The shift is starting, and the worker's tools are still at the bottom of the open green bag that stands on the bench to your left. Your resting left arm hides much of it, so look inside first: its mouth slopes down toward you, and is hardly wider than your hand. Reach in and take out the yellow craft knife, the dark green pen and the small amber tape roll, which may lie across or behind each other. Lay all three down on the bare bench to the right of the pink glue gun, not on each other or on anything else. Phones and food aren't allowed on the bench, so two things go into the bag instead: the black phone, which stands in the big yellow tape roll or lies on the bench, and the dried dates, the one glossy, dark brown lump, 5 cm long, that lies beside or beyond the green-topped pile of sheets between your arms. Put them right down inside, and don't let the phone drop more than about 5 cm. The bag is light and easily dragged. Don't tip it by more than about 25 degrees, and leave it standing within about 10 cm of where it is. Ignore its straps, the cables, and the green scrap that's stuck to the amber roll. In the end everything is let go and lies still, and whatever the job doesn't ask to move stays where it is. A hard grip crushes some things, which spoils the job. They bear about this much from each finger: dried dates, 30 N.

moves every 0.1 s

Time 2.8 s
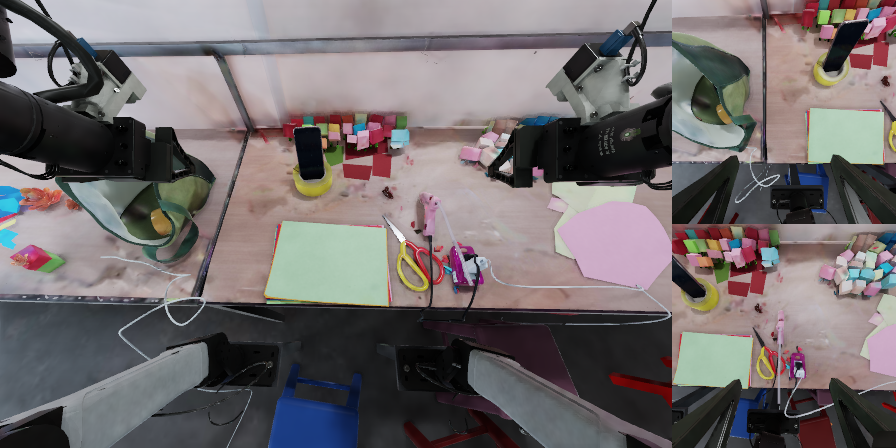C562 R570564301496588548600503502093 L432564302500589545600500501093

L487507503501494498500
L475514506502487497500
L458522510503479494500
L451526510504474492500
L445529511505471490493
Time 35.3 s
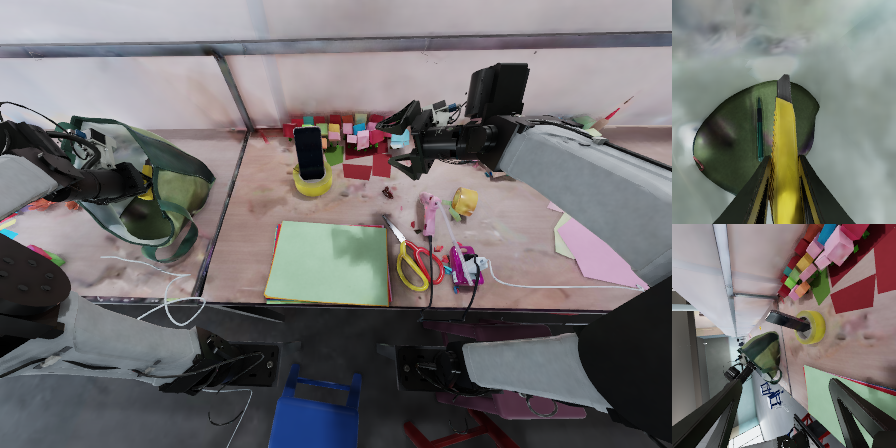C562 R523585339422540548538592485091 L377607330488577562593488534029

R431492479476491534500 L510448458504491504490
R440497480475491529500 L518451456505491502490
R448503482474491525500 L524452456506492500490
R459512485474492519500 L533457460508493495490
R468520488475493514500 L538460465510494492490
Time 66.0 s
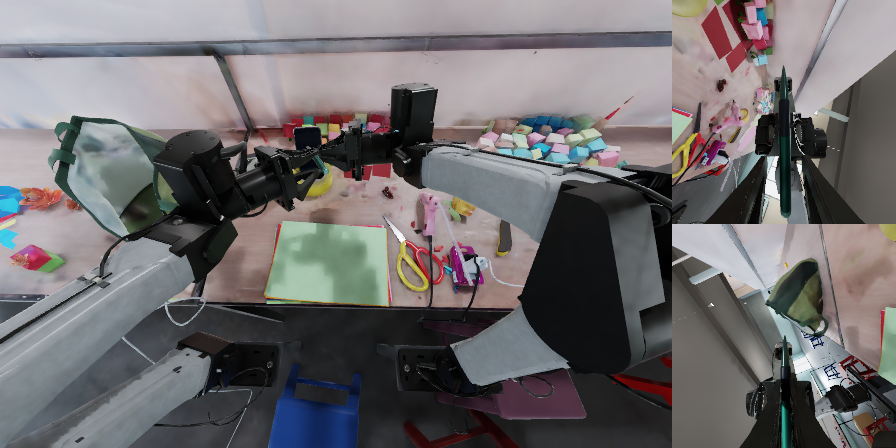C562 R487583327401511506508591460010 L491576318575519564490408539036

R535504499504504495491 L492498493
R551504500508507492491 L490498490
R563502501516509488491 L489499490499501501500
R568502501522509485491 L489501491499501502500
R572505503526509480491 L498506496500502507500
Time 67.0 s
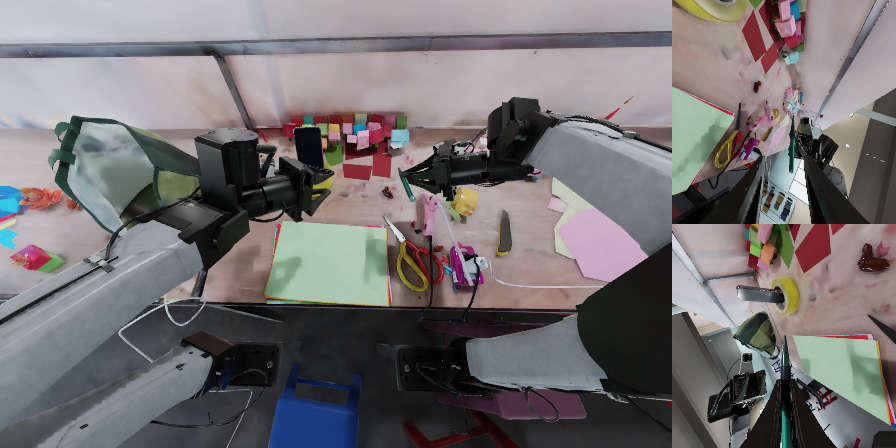C562 R539596323420551531540584464010 L498588315572546552522414546041

R580514502515502466491 L539525532508506537509
R581516500512501465491 L538527534509506538505
R581520499508501465491 L537528535509506538508
R582524498505502465491 L537529535508506539506
R581531496502502465491 L537529535508506538500
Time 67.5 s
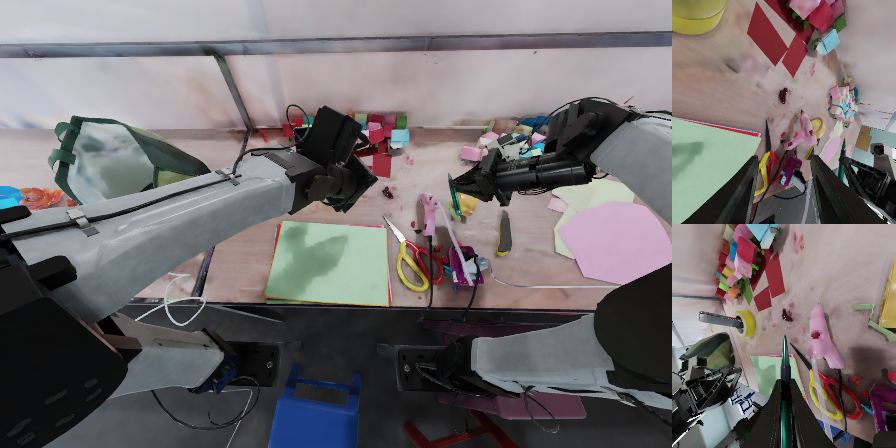C562 R569602322447574541569566470010 L517604323548577543568437538053

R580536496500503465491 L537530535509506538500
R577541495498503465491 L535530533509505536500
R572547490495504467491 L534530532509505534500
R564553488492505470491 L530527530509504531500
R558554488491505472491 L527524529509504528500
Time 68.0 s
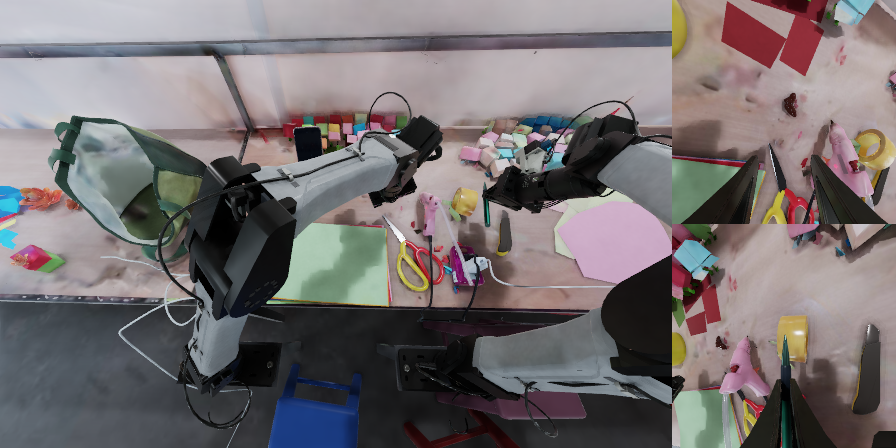C562 R596615324484587546590532470010 L534619331513590542593474526053

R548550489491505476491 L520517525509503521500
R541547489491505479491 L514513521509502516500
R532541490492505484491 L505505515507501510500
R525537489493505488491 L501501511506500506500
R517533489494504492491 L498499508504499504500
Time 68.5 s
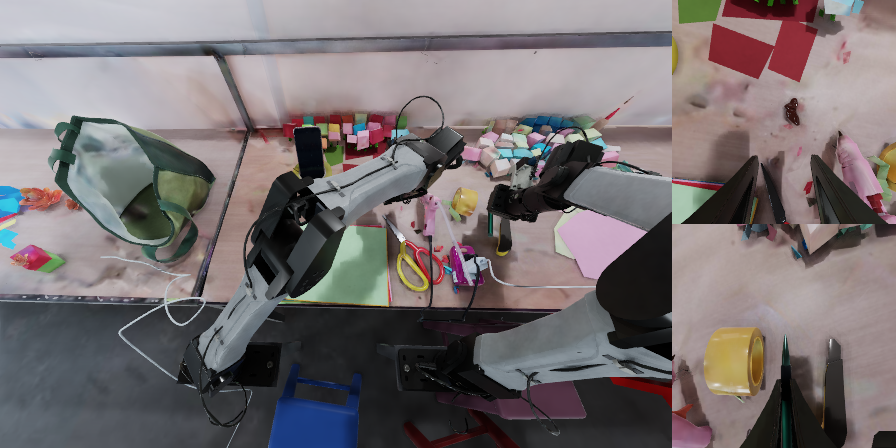C562 R608629325507590543594509467010 L539624335501588547597487521053

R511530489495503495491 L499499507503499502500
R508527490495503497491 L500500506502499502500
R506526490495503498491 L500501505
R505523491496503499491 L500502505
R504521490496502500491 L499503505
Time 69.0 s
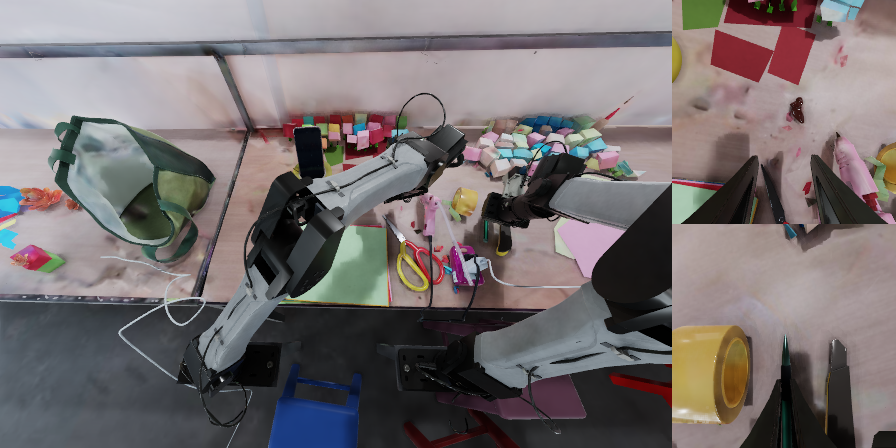C562 R609636324509590542594506466010 L539623336501588548597487521053

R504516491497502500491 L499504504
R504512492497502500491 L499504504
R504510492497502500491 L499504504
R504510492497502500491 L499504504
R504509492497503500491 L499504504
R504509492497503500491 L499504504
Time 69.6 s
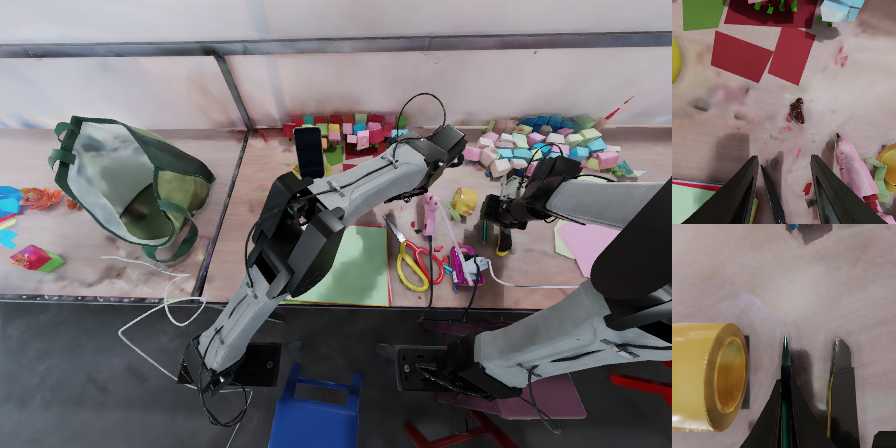C562 R609638324509590542594506466010 L539623336501588548597488521053

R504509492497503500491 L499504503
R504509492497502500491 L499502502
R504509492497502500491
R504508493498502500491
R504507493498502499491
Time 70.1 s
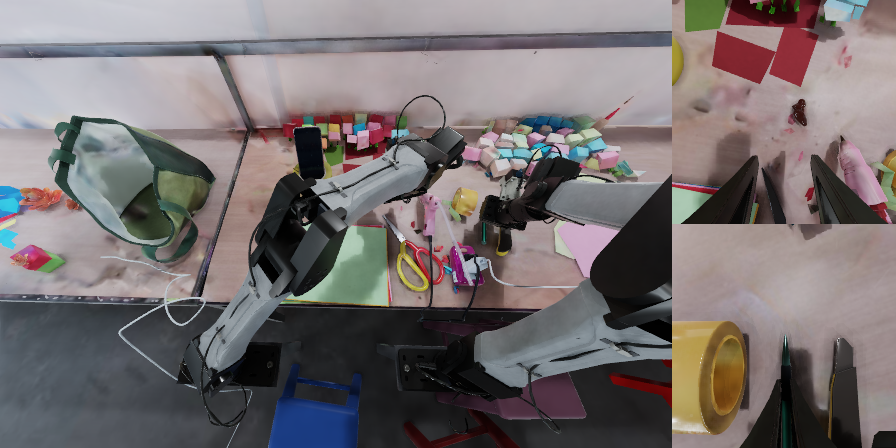C562 R609638324509591541594506466010 L539624337499588548597489521053

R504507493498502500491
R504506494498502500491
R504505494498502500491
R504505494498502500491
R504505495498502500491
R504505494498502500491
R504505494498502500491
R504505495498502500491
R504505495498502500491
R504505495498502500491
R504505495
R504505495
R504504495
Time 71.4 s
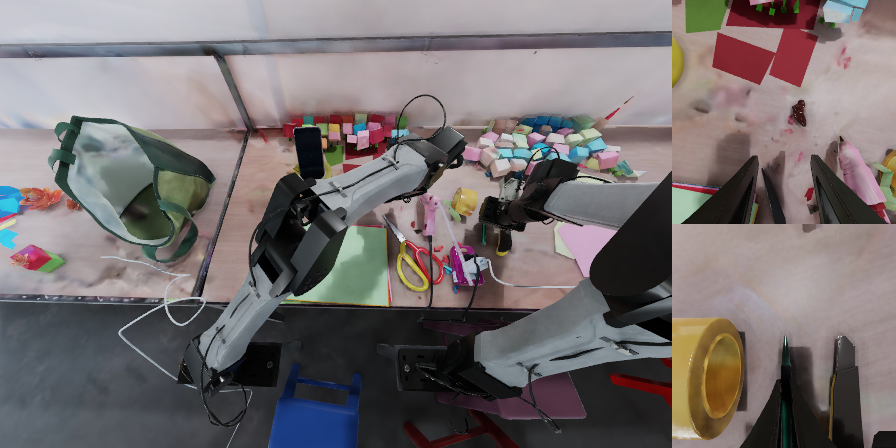C562 R609640323509591540594505466010 L539624337499587549597489521053

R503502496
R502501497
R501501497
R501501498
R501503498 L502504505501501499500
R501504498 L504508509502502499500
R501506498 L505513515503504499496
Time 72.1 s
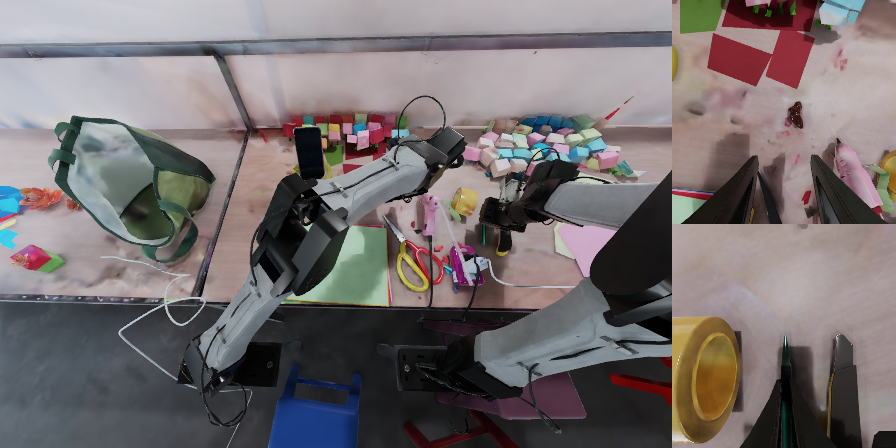C562 R610640323510591540594505465010 L541625338501587550597487521053

R501507498 L504518517502505500500
R500509497 L504519517502507500500
R500510496 L503518519502507499500
R499510495498501501514 L501515519502506499500
R499510494 L498517517501506500500
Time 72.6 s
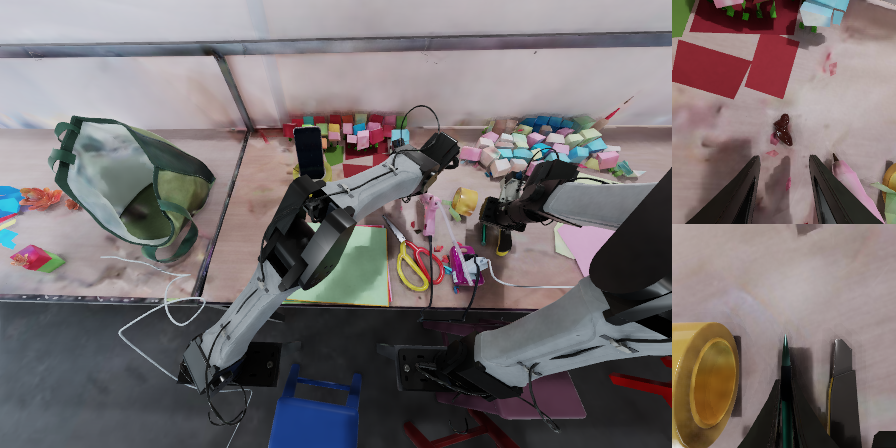C562 R610640324511591541594505465017 L544630344506583555598484514050

R499510494498501501516 L498519514500506500500
R499509493498501501506 L499519512500506500500
R498509493497501501512 L498518510499504501500
R498509493497501501510 L496520508499503501500
R498505493497501501505 L497517507499503501500
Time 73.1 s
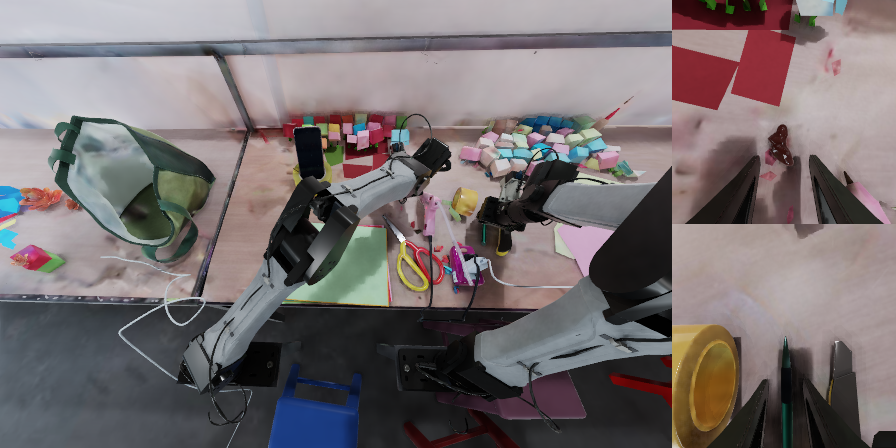C562 R611640324511590542594505465037 L545637348508582556598484509050

R498501492497501501500 L497512507
R498491492497501501500 L496508506
R498481492 L496506505
R499473494 L497503505
R503467501503501498500 L497502505
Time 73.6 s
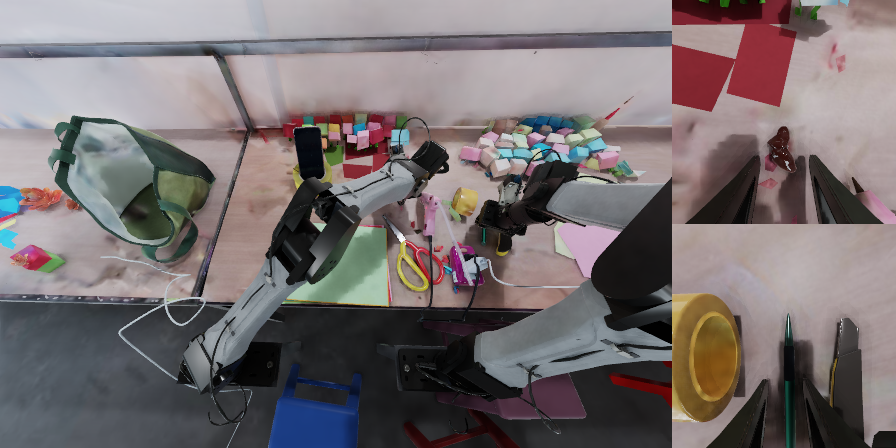C562 R608640319507594534593506465037 L545639348508583556599485508050

R506462507506501497500 L497502505
R508462510507501496500 L497502505
R507466509506501497500 L497501505
R506470507505501497500 L497501505
R506471507505501497500 L497502504
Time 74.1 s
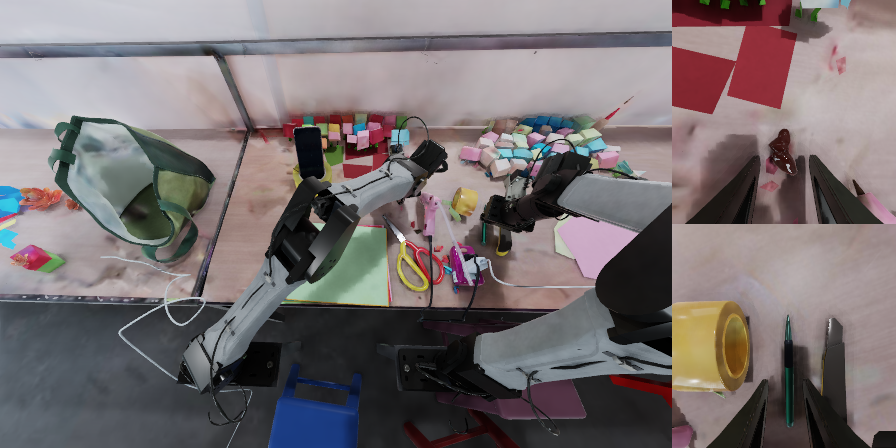C562 R608634319507594534593506465037 L545639349509583556598484508050

R506470507506501497500 L498502502
R507469507506501497500 L499502502
R507470507506501497500 L499502502
R507473508506501497500 L498502502
R506476508506500497500 L498502501
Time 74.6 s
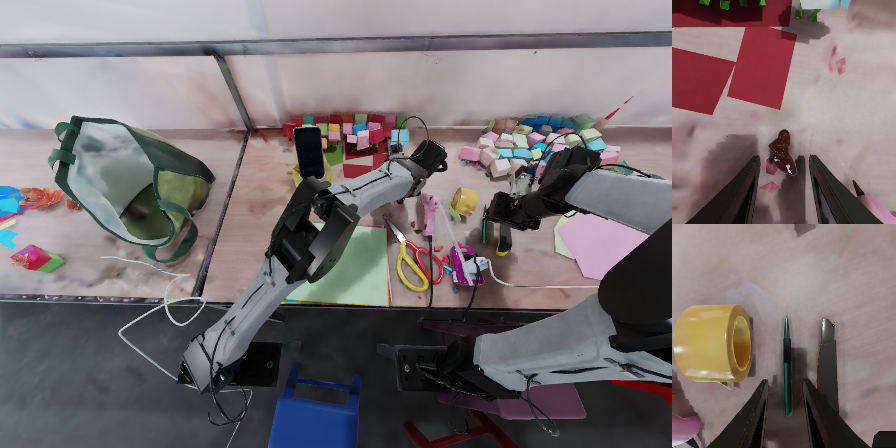C562 R608630318508593535593505464037 L545638349509583556598484508050

R505478507505500497500 L498502502
R505479507505500497500 L498502502
R506479508506501497500 L498502501
R506478508506500497500 L498502501
R506479508506500497500 L498502501
R505479508506500497500 L498502502
R505479508506501497500 L498502501
R505479508506501497500 L498502502
R505479508505500497500 L498502501
R505479508505500497500 L498502501
R505479508506500497500 L498502501
R505480508505500497500 L498502501
R505480508505500497500 L498502501
R505480508505500497500 L498502501
R505480508505500497500 L498502501
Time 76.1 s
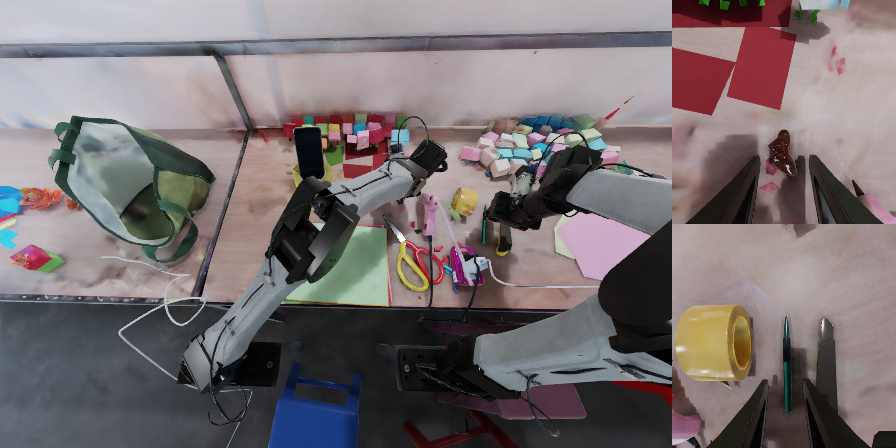C562 R608630318508593535593505464037 L545638349509583556598484508050

R505480508505500497500 L498502501
R504483506505500497500 L498502501
R502489503503500498500 L497502501
R501496501 L498502500
L498502500
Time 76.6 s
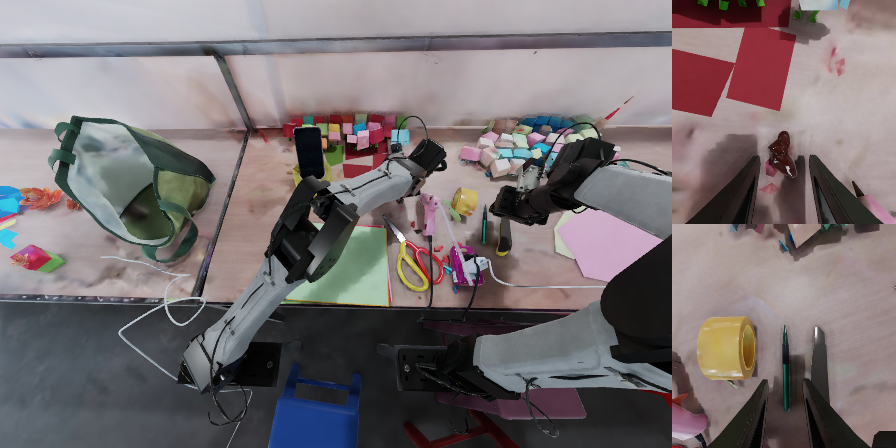C562 R609625320510592539593504465037 L545638350510583556598484507050

L498502500
L498502500
L498502500
L498503501
L498504501
L499505501
L499506502
L500507502
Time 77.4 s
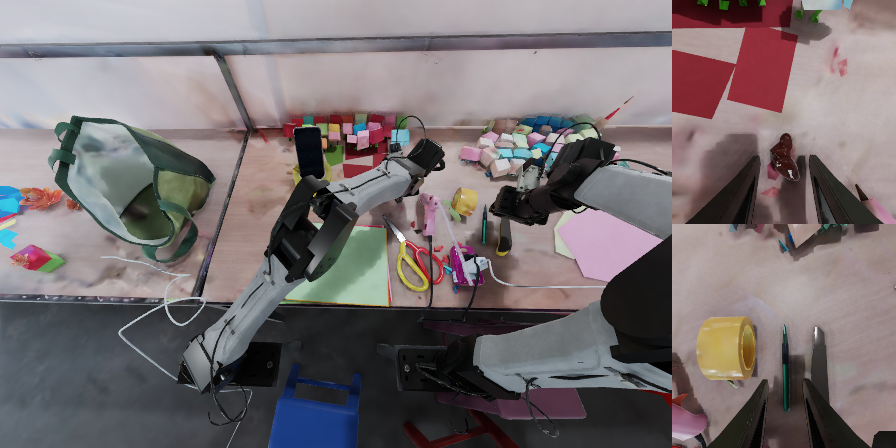C562 R609625320510592539593504465037 L544639350510583555598484507050

L500506503
L500505503499500500495
L500505502499500500495
L501505501499500500494
L501505500499500500494
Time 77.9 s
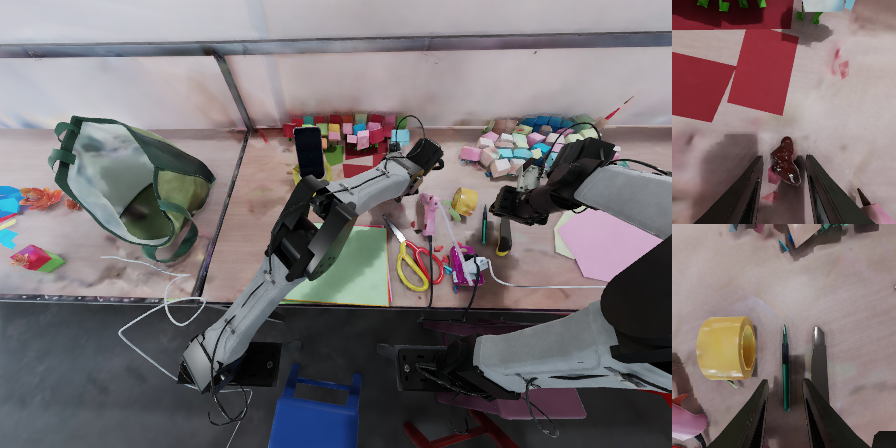C562 R609625320510592539593504465037 L544639351510583556598484507042

L501505500499500500494
L501504500499500500494
L501504500499500500494
L502504500499500500494
L502504499499500500494
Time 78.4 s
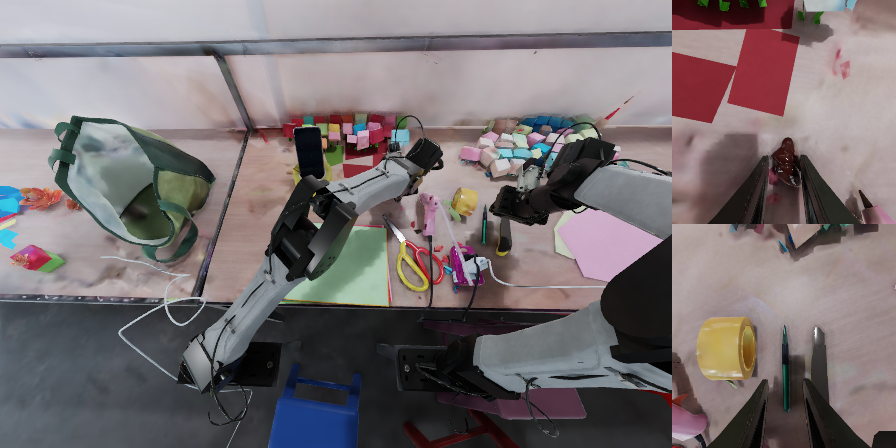C562 R609625320511592539593504465037 L544639351510583555598484507031

L502504499499500500494
L501503499499500500494
L501503499499500500494
L501503499499500500494
L501504499499500500494
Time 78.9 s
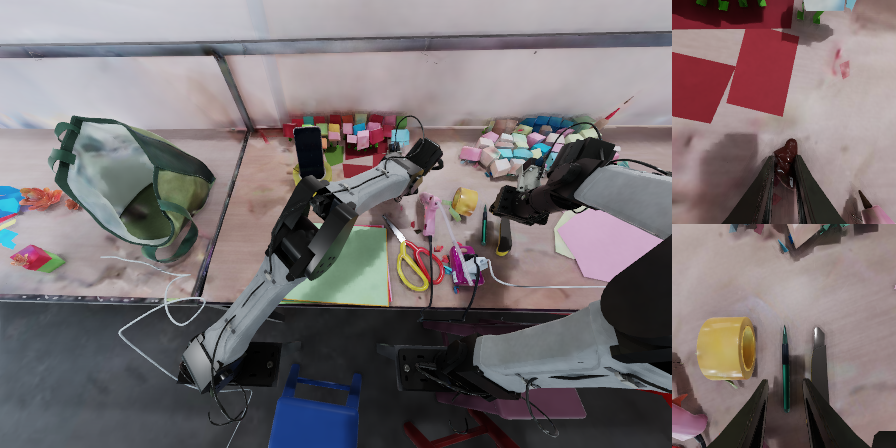C562 R609625320511592539593504465037 L544640351510583555598483507022

L501503499499500500494
L501503499499500500495
L501503499499500500495
L501503499499500500507
L501503499
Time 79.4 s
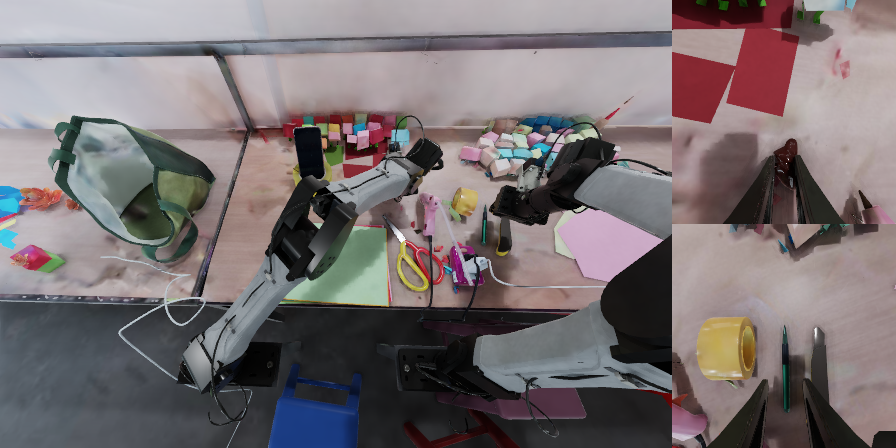C562 R609625320511592539593504465037 L544640351510583555598484507021

L501503499
L501503499
L501503499
L501503499
L501503499
L501503499
L501503499
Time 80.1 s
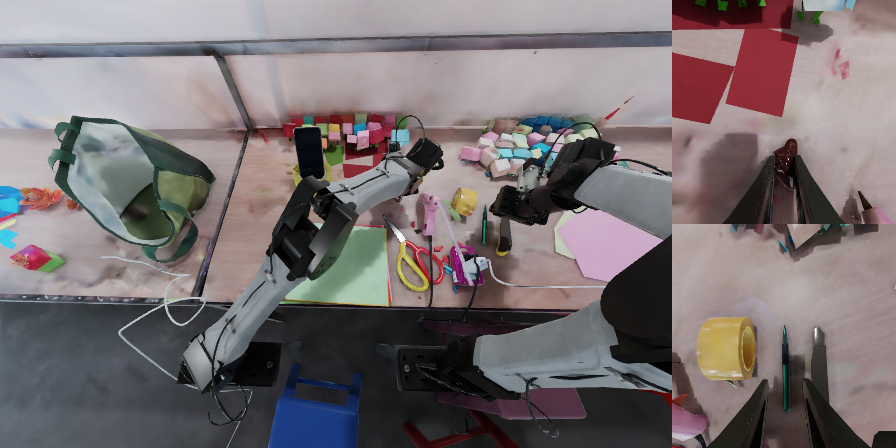C562 R609625320511592539593504465037 L544640351510583555598484507021

L500503499
L500503499
L500503498
L500503498
L500503498
L500503498
L500503498
L500503498
L500503498
L500503498
L500503499
L500503499
L500503499
L500503499
L500503499
L500503499
L499490499501500499500
L498477500502500498500
R489492506503500502500 L494470498
R477483511507499503500 L490463497
R461473518511498504505 L481456498501498498500
R444469524514497506505 L473449501501497498500
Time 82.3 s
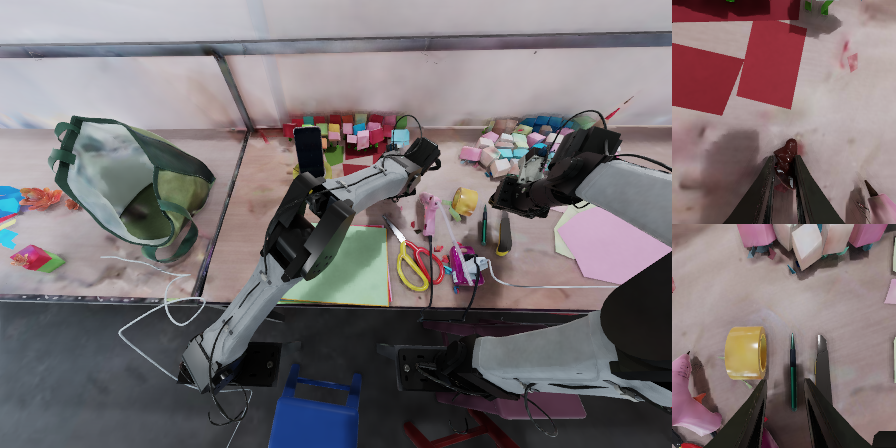C562 R607619323512589545594505465040 L542639349509585552599485508021

R431474523514495508513 L462441505502496497500
R426483519512495509511 L454437507502495496500
R423491516510495508516 L444436507501495497500
R423496514509495506511 L437439506501495497500
R424501511509495504515 L433442505502496498500
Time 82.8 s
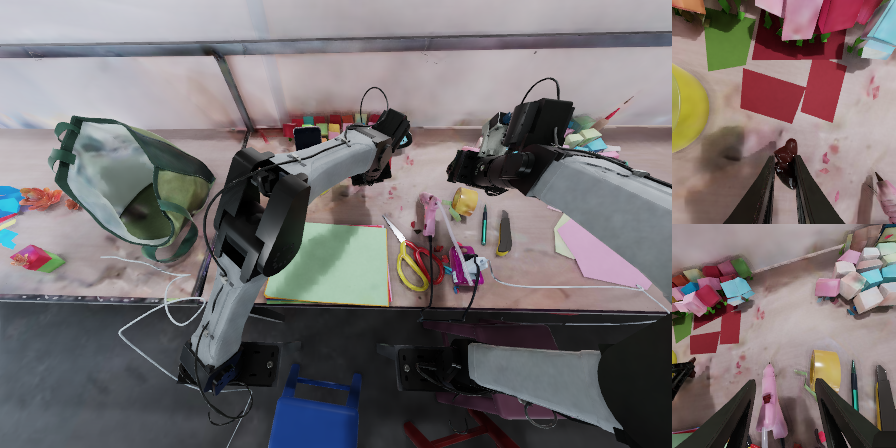C562 R575604338501573568597515482066 L519626351505588548597485518021

R426505508508496501511 L431444504502496498500
R428511506508497500516 L431445502503497498500
R429514504508497498511 L431446501504497498500
R432518502508498497513 L430448498504498499500
R433523502507498496509 L430450495505498500500
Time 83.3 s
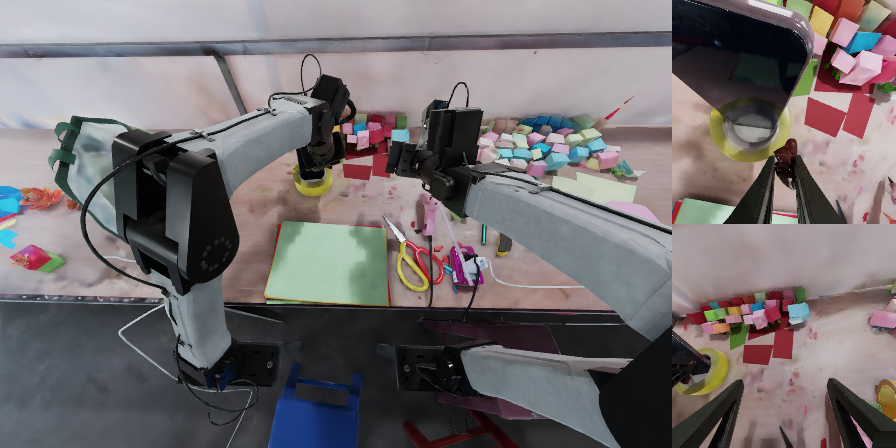C562 R542598346493554584599516499090 L489613353502589546595484528021

R435533502506498495500 L430452492505498500500
R436539500505499495500 L430454488506498501500
R438539499505499494500 L431456484506499501500
R440538499506499494500 L431457481506499502500
R444535499506500493500 L433459476507500502500
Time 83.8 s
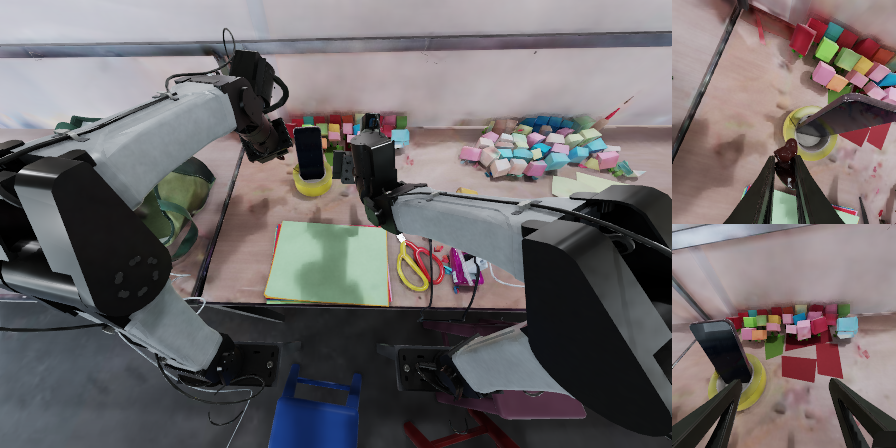C562 R512603350487538591599512509092 L458602350497588548592483536021

R447531501507500493500 L434461473508500502500
R450523503508500493500 L436461469509500503500
R454520503508500493500 L438461467510500504500
R460521502506500493500 L440461465512501505500
R465522503505500493500 L441462464513501505500
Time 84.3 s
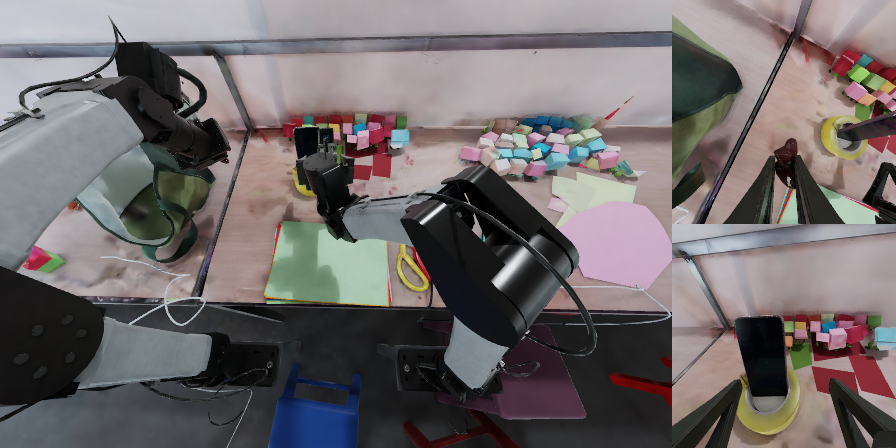C562 R491607353485524596599507514092 L428593338492584553589482542021

R472522505504500493500 L444464462514501507500
R476522507502500494500 L447466462514501509500
R483522510500500494500 L449471466512501512500
R487521512499499495500 L449476470511500514500
R491521511499499496500 L449491479506498514500
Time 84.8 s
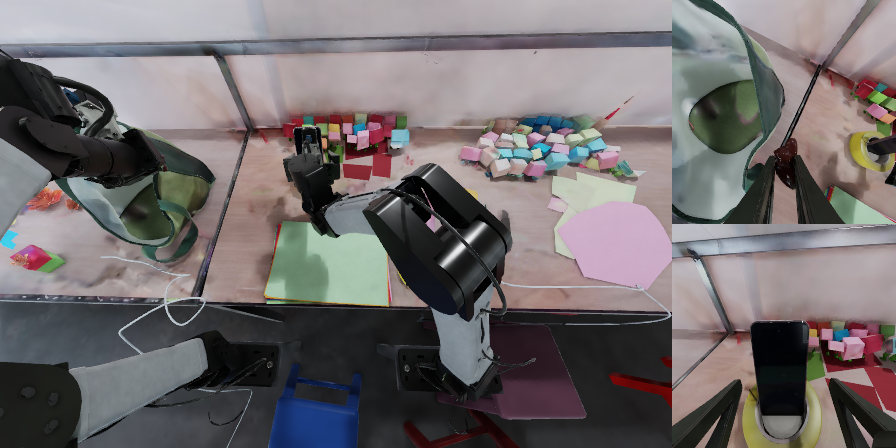C562 R483608358486519597599504514092 L402585325479574563587485546021

R493521510498499497500 L448503485502496514500
R495522505497499497500 L448511494500495515500
R497521502497499497500 L446519498497494515500
R499521501496499497500 L449526502496494513500
R499521500496499497500 L450526504497495513500
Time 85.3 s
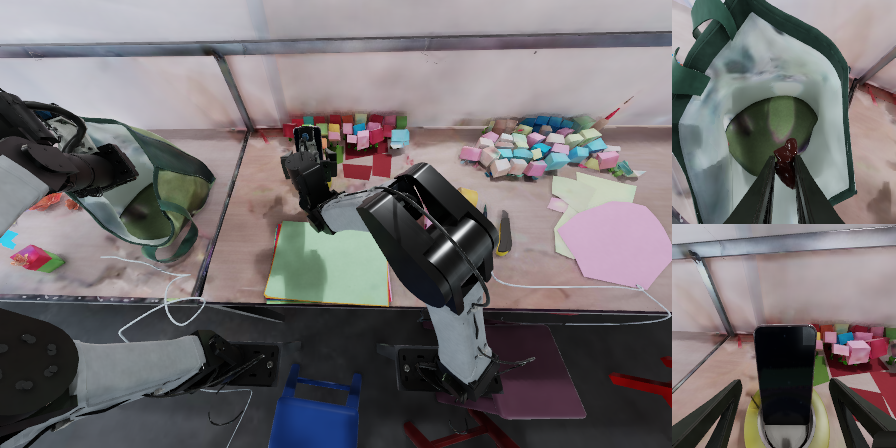C562 R482608360485518597599503514092 L380592327463569563585497553021

R499521500496499497500 L457525507498496512500
R499522500496499497500 L462524508498497511500
R499522500496499497500 L474520507498498508500
R499523500496499496500 L481515504498498507500
R499523499496499496500 L489503501499498506500
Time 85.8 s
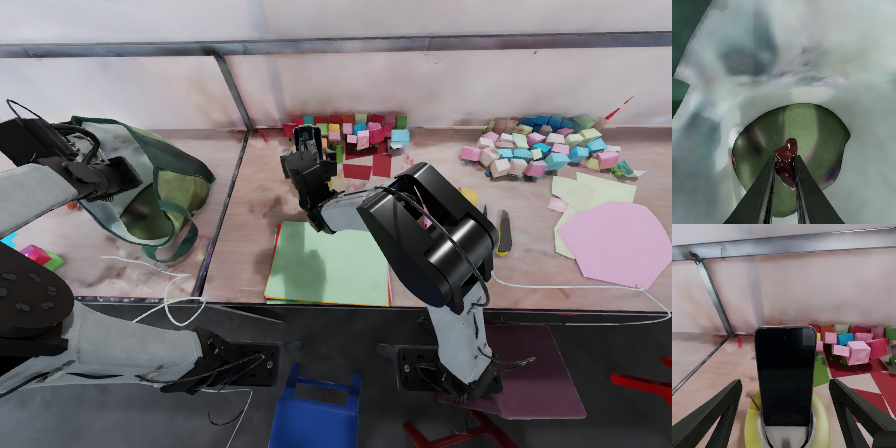C562 R482608360485517597599503514092 L368604332456566561583504555021

R500523499496499496500 L493496498499498505500
R500523499496499497500 L495492496500499504500
R500523499496499497500 L496491497500499504500
R500523499496499497500 L497490497500499504500
R500523499496499497500 L496490497501499504500
R500523499496499497500 L497490497501499504500
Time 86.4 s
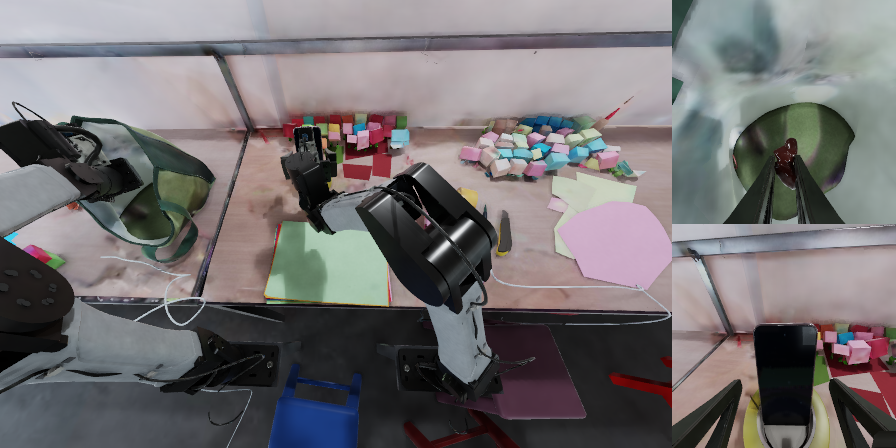C562 R482609360485518597599503514092 L367605332456566560583505555021

R500519499496499497500 L497491497501499504500
R500512499498499498500 L497491497501499504500
R500506499 L497491497500499504500
R500505499 L497492497500499504500
R500505499 L497491497500499504500
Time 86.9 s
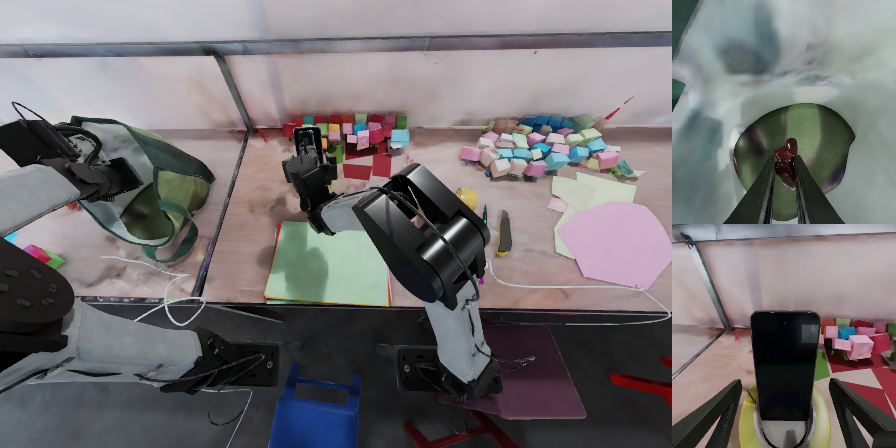C562 R482613360486520597599501514092 L367605332455566560583506556021

R500504499 L497491497500499503500
R500504499 L497491497500499503500
R500503499 L497491497501499504500
R501503499 L497491497501499503500
R501502499 L498492497500499503500
R501502499 L498491497500499503500
R501503499 L497491497500499503500
R501503499 L497491497500499503500
R501503499 L497491497501499503500
R501502499 L497491498501499504500
R501503499 L497491497500499504500
R501503499 L497491497500499503500
R501502499 L497491497501499503500
R500503501 L495498501501500503500
R500503503 L493506505501501503500
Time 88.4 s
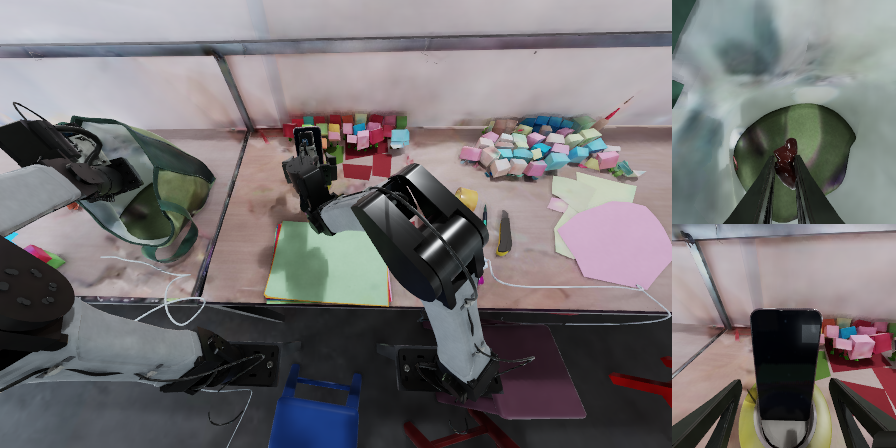C562 R482613360485521597599501515092 L366606333455566560583506556021

R499503506499501500500 L491516509500501504500
R498500509500502501500 L492522511500501504500
R497497511 L493525512499500504500
R497497512 L496528512498500504500
R498499512 L496527511497499504500
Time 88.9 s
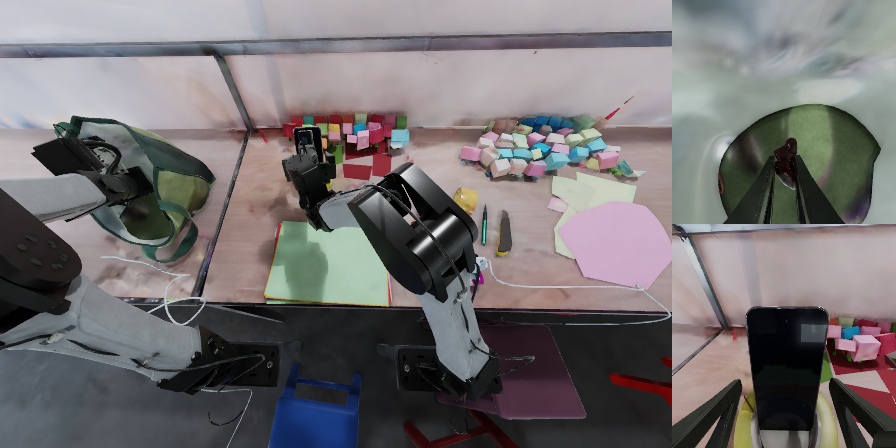C562 R481615363486521597599501514092 L362619338454565560583507556021

R498499511 L496524511497498505500
R498499511 L495519511498498506500
R497499510 L492513511499498506500
R497499510 L489508509501497507500
R497499510 L486503510503497508500
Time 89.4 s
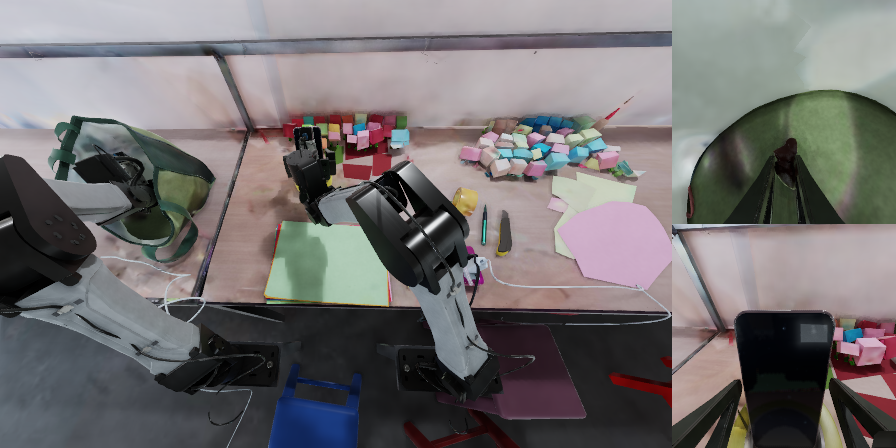C562 R481616367487521597599501513092 L360633340451567557581511557021

R498499509 L485497509504497508500
R498498508 L486496507504497507500
R498498505 L488491506503497506500
R498498503 L489490506503497506500
R498498502 L489490506504497506500
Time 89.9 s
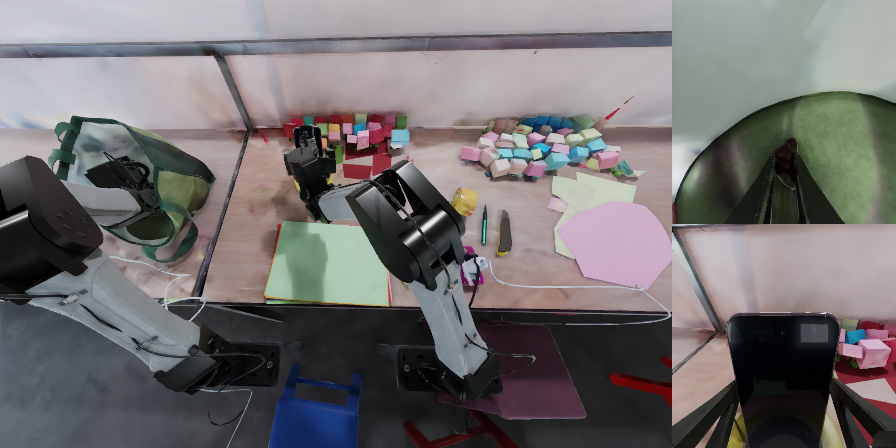C562 R481616369487521597599501513092 L357636342448563558580512559021

R498498502 L489491505503497505500
R498498502 L492494504502498504500
R499498501 L492497503502498503500
L492497502502498503500
L494499501501498502500
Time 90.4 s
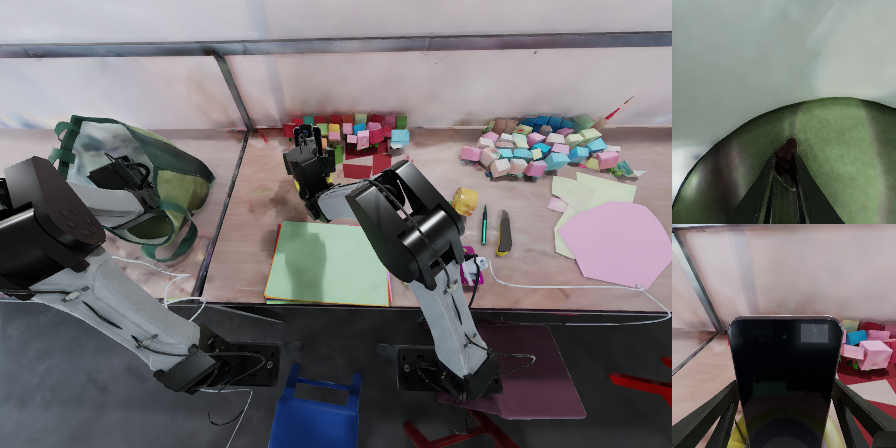C562 R481616370487521597599502513092 L356636343446560559579512560021

L494501500
L495501500
L495501499
L495501498
L495501499
L495501498
L496501498
L496501498
L496501498
L496501498
L496501498
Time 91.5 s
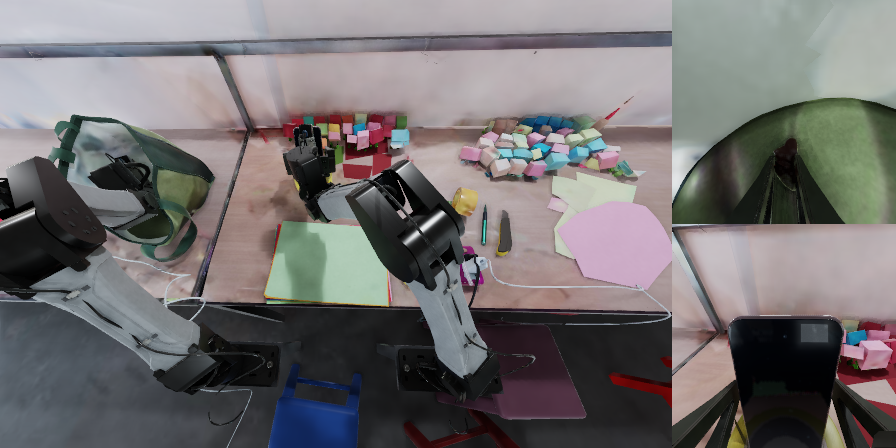C562 R481616370487521597599501513092 L356636344446559560579512560021

R499499500500500501460 L496501498499498501518
R499499500500500501460 L496501498499498501518
R499500500500500501460 L496497499500498501510
R500499500500500501460 L498496500
R500499500501500501460 L498496500
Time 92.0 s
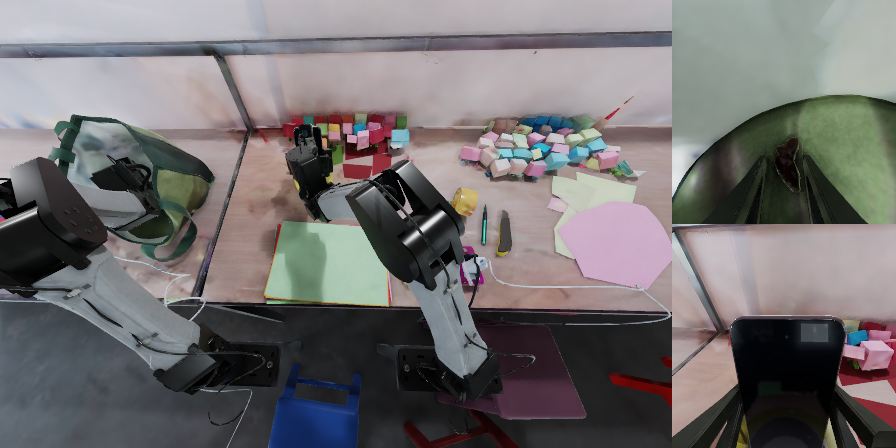C562 R481616370487521597599502513078 L355638343445560558578513561038

L498496500
L499486500501499502500
L500475500503499503500
R498479503503500503490 L503471498502500503500
R497458505505500504490 L506466496501501502500
R497447505505500504490 L510458496500502502500
R498437505506500505490 L512451497501503504500
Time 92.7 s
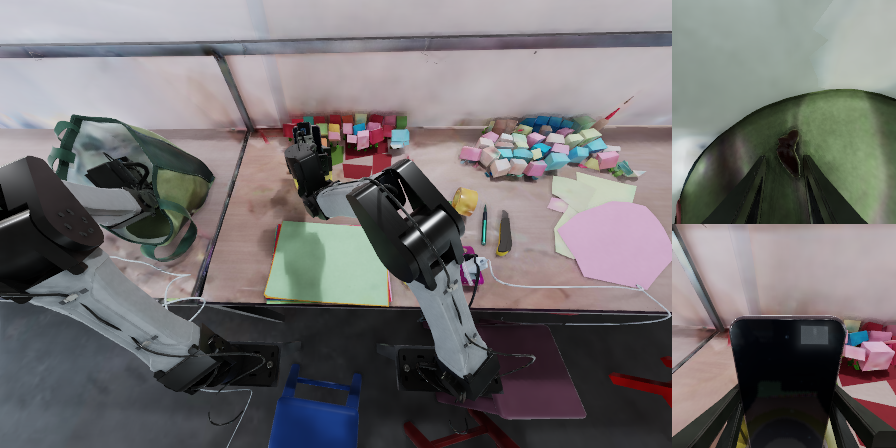C562 R480615370487524596599500514078 L357635341446563556578513561038

R500427503506499507490 L510440501503504506500
R501418502507499509490 L509435502503505507500
R506423499504496513490 L510437499503505506500
R510434495501493516490 L510436498503506506500
R514444490497488521490 L512437495504507506500
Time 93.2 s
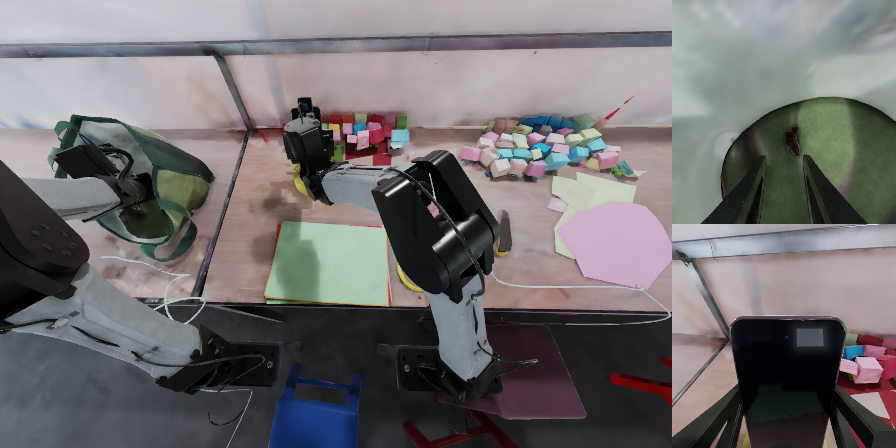C562 R482601371480526595598506519078 L359622337447565554580516558038

R516453484493485525490 L512438492505507506500
R516462479488481529490 L515437489505509505500
R513465475486479532490 L517439485505509504500
R510464471484478535490 L521441479505510502500
R508463467483478536490 L526442475505511500500
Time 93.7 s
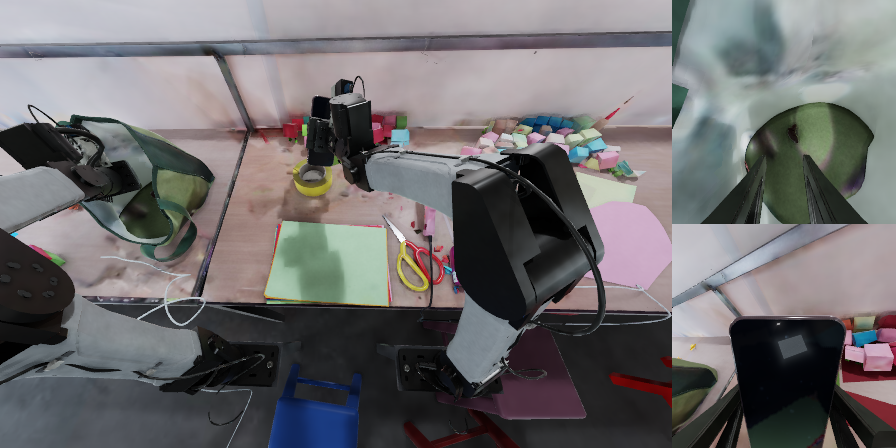C562 R492595366455533583586541530078 L364604331451564559584516552038

R505463463482478536490 L537446473505512496500
R504464461481479536490 L544448474506513493500
R502465458479480535490 L554455477507514489500
R501467456477481534490 L559461480508514487500
R498468454475482534490 L565468486509513484516
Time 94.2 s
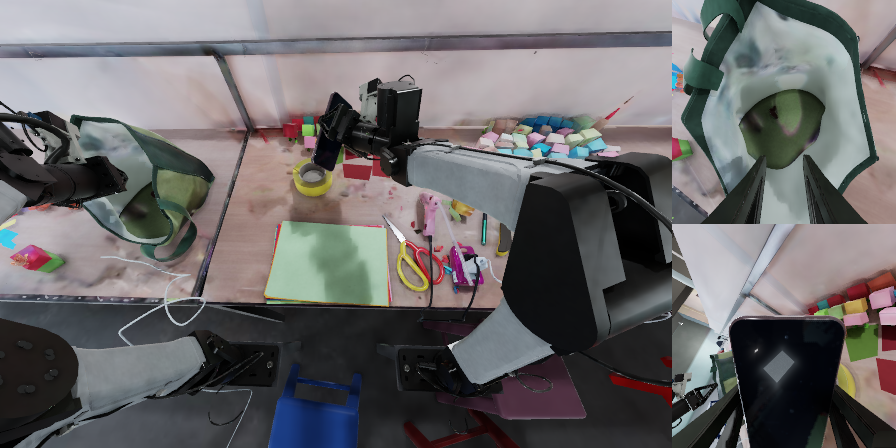C562 R497589357428528564555579527078 L380591320469570564591502542042

R497469452474483533490 L570474491510512481516
R494472451472484532490 L576480499512512477521
R492474451470485530490 L582484505513512473514
R489478451469487528490 L585486508512512468521
R487480452468488527490 L587486509511511464515
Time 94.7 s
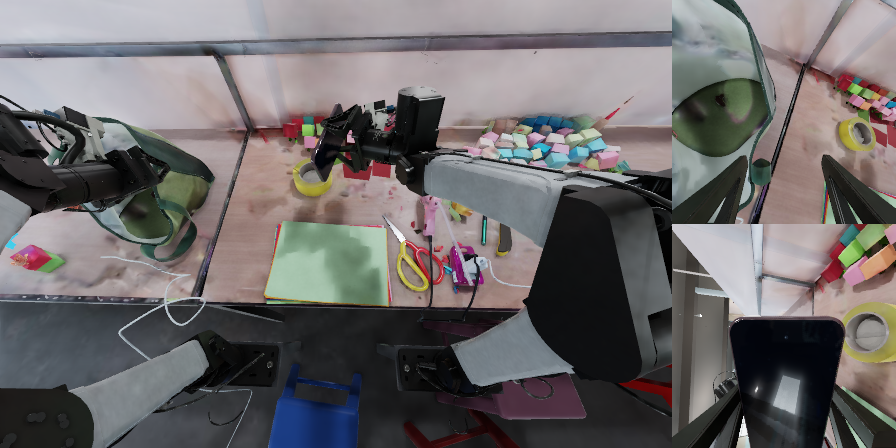C562 R494586343412517544519598500078 L406587320499569573590469530078

R486483454468490524490 L587485509510511460517
R484485456468490522490 L587484509509511458511
R484487461472492517490 L583484507506511456505
R482488464476493514490 L583486504501512454500
R487487472485494510490 L580486499497513454500
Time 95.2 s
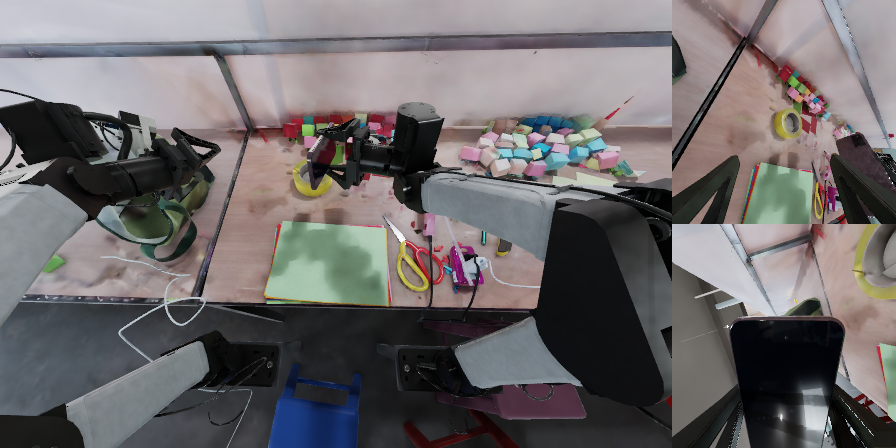C562 R490586332406510534498595467078 L435585326539553575567427517092

R492486480492496506490 L578486496493514454500
R496486484496497504490 L575487491489516456500
R496486485499497503490 L573487487485518457500
R496486485500497502490 L568485482483520460500
R496486486501497502490 L565484479481521462500
